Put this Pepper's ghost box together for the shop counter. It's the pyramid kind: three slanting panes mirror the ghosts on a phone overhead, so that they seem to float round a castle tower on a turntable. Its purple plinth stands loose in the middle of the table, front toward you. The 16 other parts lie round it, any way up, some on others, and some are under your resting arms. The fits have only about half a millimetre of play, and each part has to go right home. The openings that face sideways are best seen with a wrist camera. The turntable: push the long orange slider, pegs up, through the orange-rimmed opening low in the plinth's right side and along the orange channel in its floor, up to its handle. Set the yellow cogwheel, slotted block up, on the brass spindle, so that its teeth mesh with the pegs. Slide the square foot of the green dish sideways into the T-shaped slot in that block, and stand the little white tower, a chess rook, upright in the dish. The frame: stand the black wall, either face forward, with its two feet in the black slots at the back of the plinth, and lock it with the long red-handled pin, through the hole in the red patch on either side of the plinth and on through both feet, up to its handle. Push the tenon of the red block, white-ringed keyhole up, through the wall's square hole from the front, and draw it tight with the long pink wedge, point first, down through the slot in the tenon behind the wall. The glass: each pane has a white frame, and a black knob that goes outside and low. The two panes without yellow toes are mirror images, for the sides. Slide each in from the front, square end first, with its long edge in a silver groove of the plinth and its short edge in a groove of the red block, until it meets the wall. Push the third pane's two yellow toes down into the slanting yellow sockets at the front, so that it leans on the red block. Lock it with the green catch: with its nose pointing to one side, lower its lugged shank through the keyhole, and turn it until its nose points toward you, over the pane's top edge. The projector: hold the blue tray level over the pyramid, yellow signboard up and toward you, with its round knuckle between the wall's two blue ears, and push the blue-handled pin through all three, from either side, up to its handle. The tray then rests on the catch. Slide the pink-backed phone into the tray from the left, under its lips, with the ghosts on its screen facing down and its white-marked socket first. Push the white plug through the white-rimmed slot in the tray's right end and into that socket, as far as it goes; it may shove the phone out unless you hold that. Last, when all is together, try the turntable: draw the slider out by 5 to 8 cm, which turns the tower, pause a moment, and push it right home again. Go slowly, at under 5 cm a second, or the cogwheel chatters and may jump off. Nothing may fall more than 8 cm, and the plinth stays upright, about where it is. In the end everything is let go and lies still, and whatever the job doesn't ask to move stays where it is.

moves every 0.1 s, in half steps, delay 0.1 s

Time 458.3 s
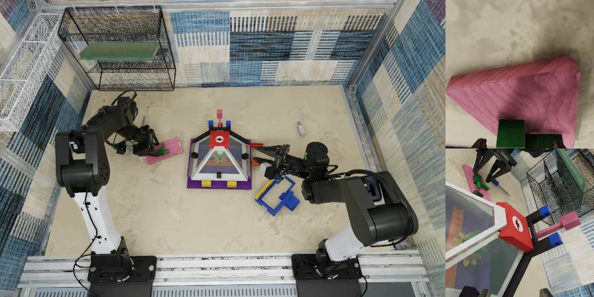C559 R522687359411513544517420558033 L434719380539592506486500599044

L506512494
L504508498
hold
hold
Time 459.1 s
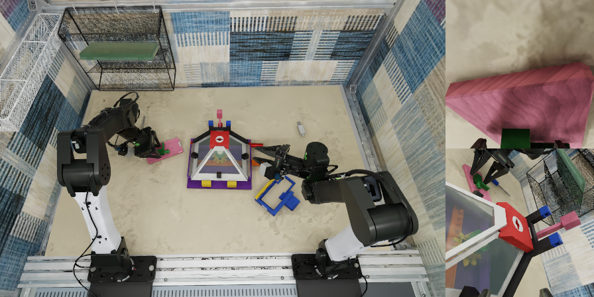C559 R522687359411513544517420558033 L435721379539592505486500599033

L500500500500500500478
L500500500500500500484
L500500500500500500484
L500500500500500500484
L500474502
L502448504502502502490
L509406511508510507490
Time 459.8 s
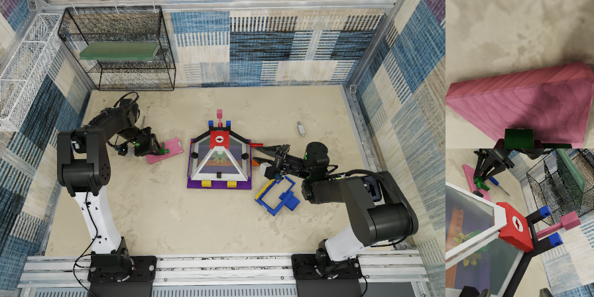C559 R522687359411513544517420558033 L435720379538592504486501599017

L514368521515518511490
L523338520523528516490
L523322512528534520490
L522334496530538524490
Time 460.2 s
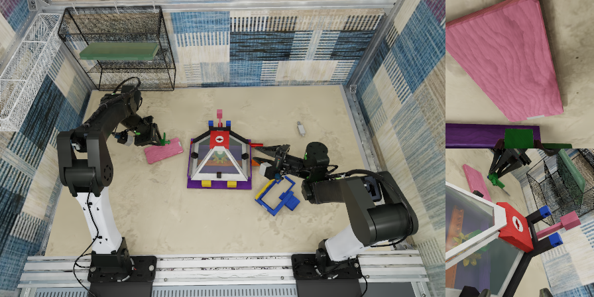C559 R522687359411513544517420558033 L438707383534594507495495600017

L521356488528540526490
L519396485528540528490
L519424493528540528490
L520444502532540529490
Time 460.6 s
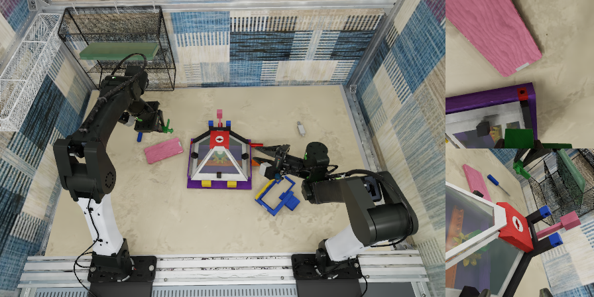C559 R522687359411513544517420558033 L444690384525596513515483597017

L521446514536540529490
L525444520542540527490
L524442526544540528490
L526440526546540528490
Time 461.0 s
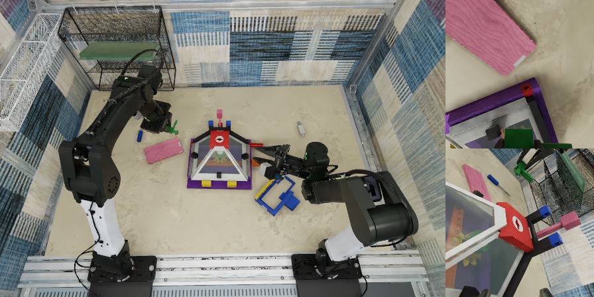C559 R522687359411513544517420558033 L449688384516597518537477590017

L528438530546540528490
L530436530548540528490
L532432531548538528490
L532426529550538528490
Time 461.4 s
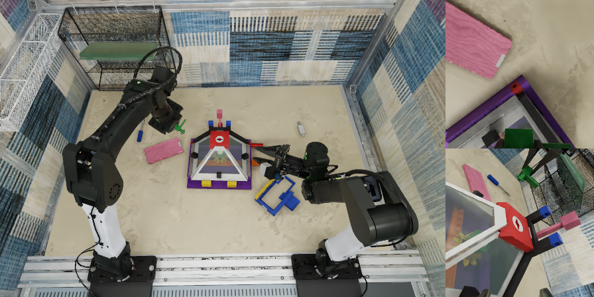C559 R522687359411513544517420558033 L456686386509595529558471577017

L534420529552536528490
L536416527552536528490
L538412527552534528490
L540408525554534528490
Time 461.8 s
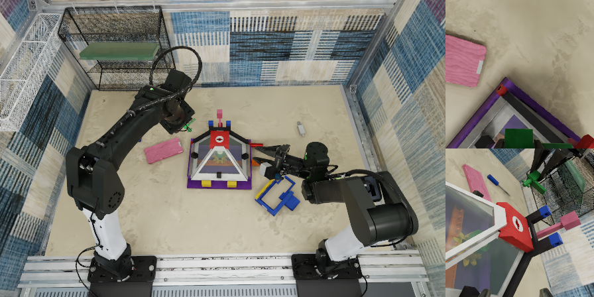C559 R522687359411513544517420558033 L463682387504590542575470559017

L540406523554532528490
L541400519554530528490
L541394517556530526490
L543388511558528527490
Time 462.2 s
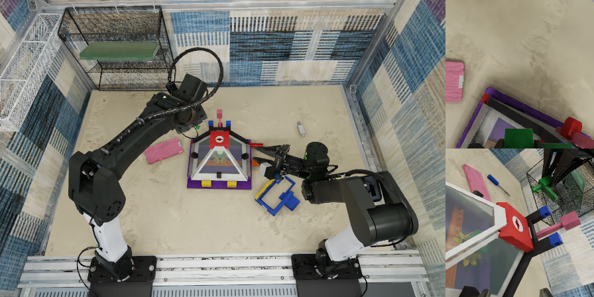C559 R522687359411513544517420558033 L471678387501584555587473541017

L544386505558526527490
L546378502558524527490
L544374497560522527490
L547396494560520525490
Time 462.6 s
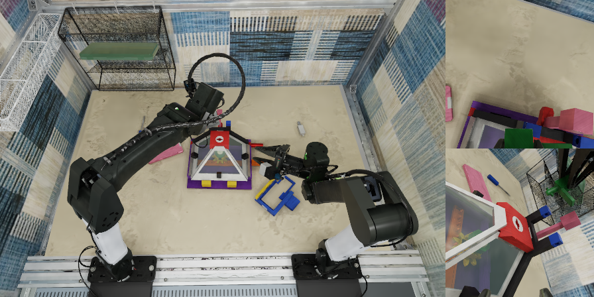C559 R522687359411513544517420558033 L482670385500571571597482518017

L549418490560518525490
L539456491555512518490
L532482497549508512490
L518478505544504503490
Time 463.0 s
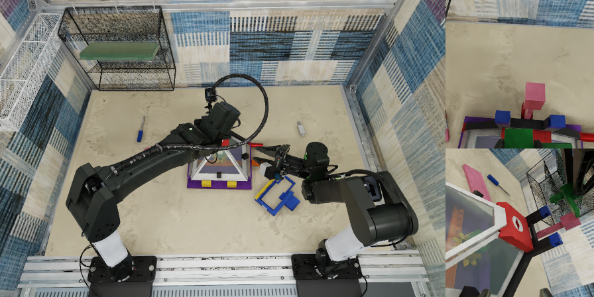C559 R522687359411513544517420558033 L491671380501557582600496502017

L513470509540500497490
L513462507539500493490
L511454507533498491490
L508464505529498490490
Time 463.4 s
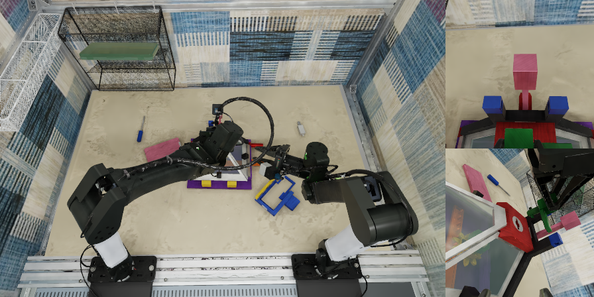C559 R522687359411513544517420558033 L493679378500550587600503498018

L506462506527498490490
L504466506525498492490
L504468506521498492490
L505466508521498490490
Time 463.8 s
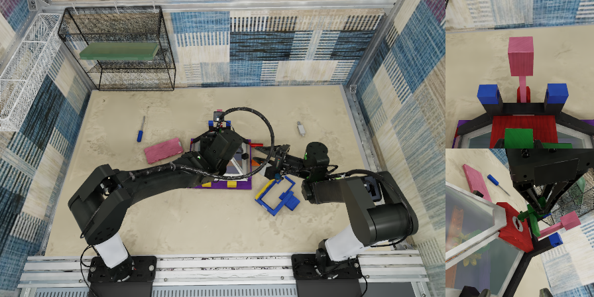C559 R522687359411513544517420558033 L493682377501545589600504497018

L503472508519498491490
L504476506517498491490
L503476508515498493490
L503478510515498493490
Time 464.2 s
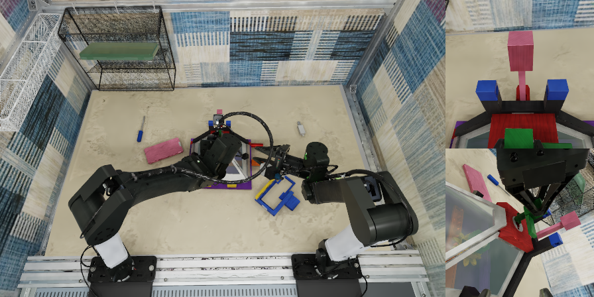C559 R522687359411513544517420558033 L493683376501542591600503497018

L503482512513498493490
L501484512513498493490
L501484510510498495490
L501484508508498497490
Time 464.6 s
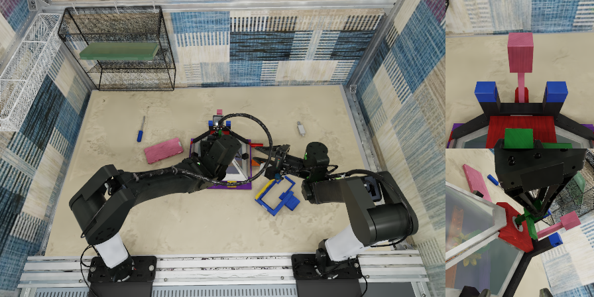C559 R522687359411513544517420558033 L493683377502540592600501497018

L501484508506498496490
L501484508506498498490
L501484508506498498490
L501484508506498498490
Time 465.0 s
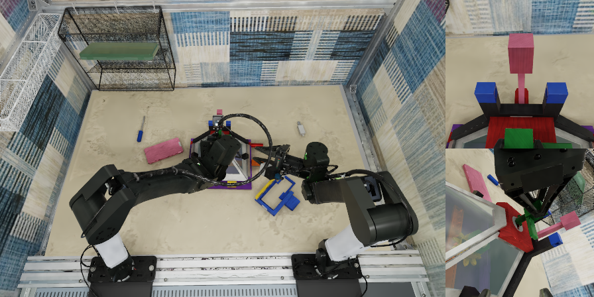C559 R522687359411513544517420558033 L493683377502539592600501498018

L502484506506498498490
L502484506
L500484504
L502486504
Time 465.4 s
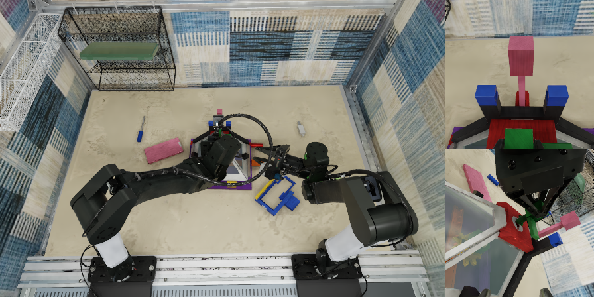C559 R522687359411513544517420558033 L493683377501538592600502498018

L502488502
L502490502
L502492502
L502492502
L502492502
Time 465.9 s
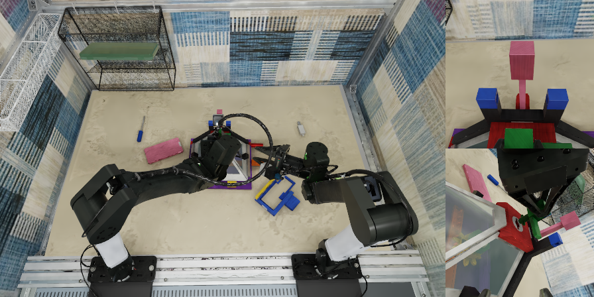C559 R522687359411513544517420558033 L493682378501537593600501499018

L502494500
hold
hold
hold
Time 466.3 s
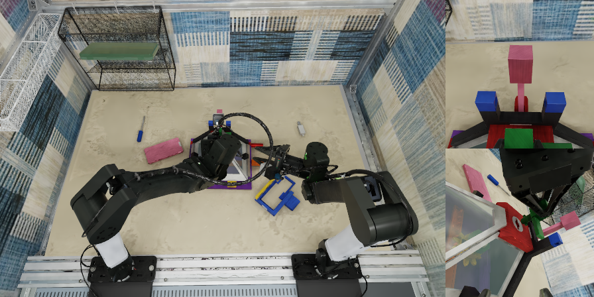C559 R522687359411513544517420558033 L493681378501537593600501499018

L500502500498502498490
L500504500496502498490
L500508500
L500510498
L500510498
L500510498
L500508498
L500508498
L500508498
L500508498
L498508498
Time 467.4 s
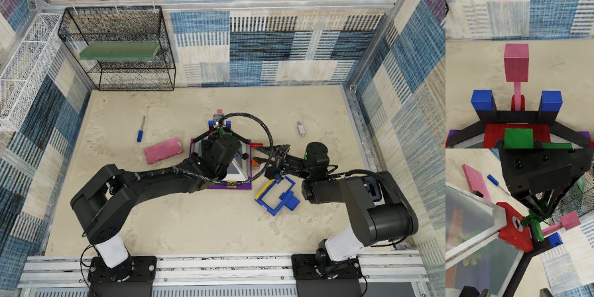C559 R522687359411513544517420558033 L494682378502537593600500497018

L498506498
L496506498
L496506498
L496506498
L496506498
L496504498
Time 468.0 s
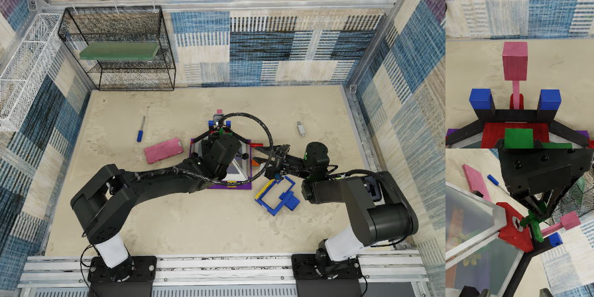C559 R522687359411513544517420558033 L494682378503538593600499497018

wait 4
L498498502
L496500504
L496498504
hold
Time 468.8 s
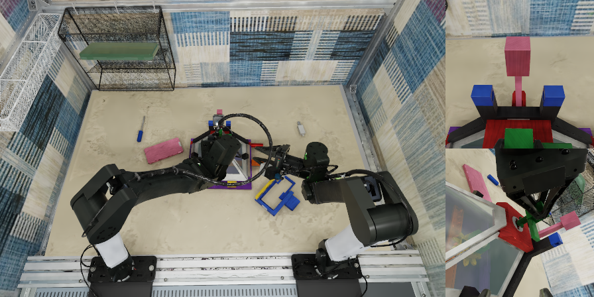C559 R522687359411513544517420558033 L493683378502539592600500497018

L502498502
hold
L502500500
hold
L504500498
L506500496
